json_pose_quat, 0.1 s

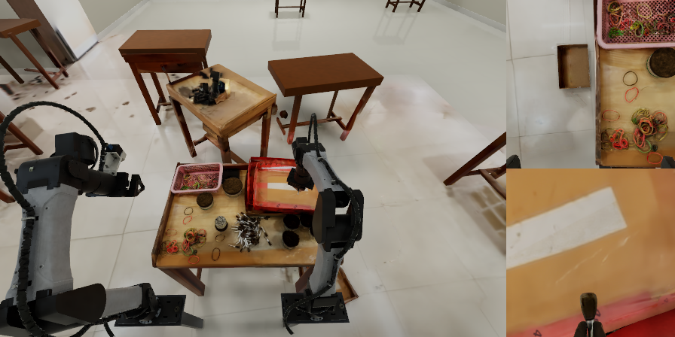R 393 -264 123, 10 -8 -99, -44 -90 3, 6. L 282 317 304, 47 -1 -88, 0 -100 1, 93. Camera -81 -69 816, 65 -1 -76, -1 -100 0
{"right": {"position": [0.393, -0.264, 0.123], "rotation": [0.027, 0.972, -0.225, 0.060], "gripper": 0.006}, "left": {"position": [0.282, 0.317, 0.304], "rotation": [0.003, 0.970, -0.001, 0.244], "gripper": 0.093}}

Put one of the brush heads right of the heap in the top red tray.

{"right": {"position": [0.403, -0.266, 0.096], "rotation": [0.015, 0.981, -0.182, 0.059], "gripper": 0.000}}
